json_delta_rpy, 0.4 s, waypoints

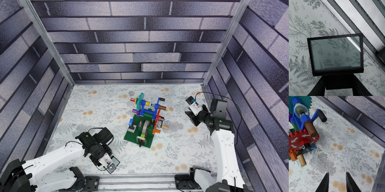R 302 -290 252, 70 37 -61, 61 -76 24, 30. L 106 173 74, -6 -15 -99, -71 70 -7, 45. Camera -115 -36 903, 63 -1 -78, -2 -100 0

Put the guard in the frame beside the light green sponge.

{"right": {"position": {"x": -1.1, "y": 113.2, "z": 84.0}, "rotation": {"roll": 29.9, "pitch": 18.4, "yaw": 16.8}, "grip": 0.31}, "left": {"position": {"x": 84.4, "y": -80.0, "z": 93.2}, "rotation": {"roll": -26.2, "pitch": -6.1, "yaw": 20.0}, "grip": 0.00}}
